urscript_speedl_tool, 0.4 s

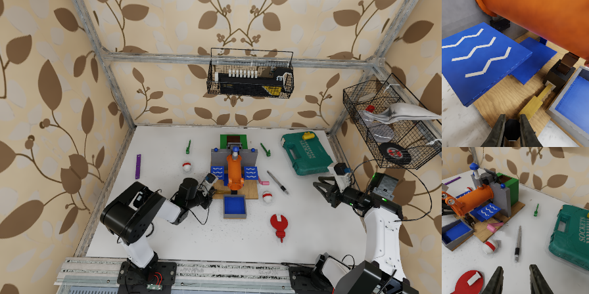R 364 664 389, -57 41 71, 78 0 62, 30. L -23 840 450, 61 50 61, 70 1 -71, 18. Camera 879, 1 77 64, 100 -1 0

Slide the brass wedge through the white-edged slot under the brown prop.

speedl(in_tool([0.000, 0.000, 0.000, 0.00, 0.00, 0.00]), a=5) # right
rq_move(176) # right
speedl(in_tool([0.014, 0.029, 0.025, 0.00, 0.00, 0.00]), a=5) # left
rq_move(255) # left
